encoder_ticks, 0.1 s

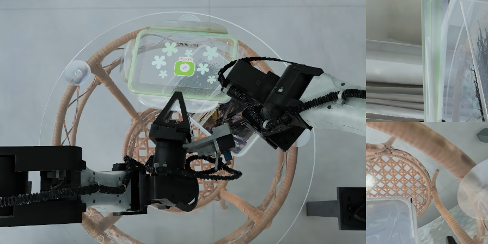R joints 58 101 58 -48 0 99, 148 -160 21, -2 -3 -100, -65 -76 3, 25. L joints -86 129 52 60 -79 64, 191 12 77, 99 -12 -6, -8 -15 -99, 10. Camera -8 -6 854, 20 1 -98, 2 -100 -1
2710,3201,2703,1499,2044,3170,25,1067,3513,2635,2731,1154,2777,10

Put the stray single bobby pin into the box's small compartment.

2712,3202,2705,1500,2044,3166,29,1067,3537,2627,2669,1186,2776,0
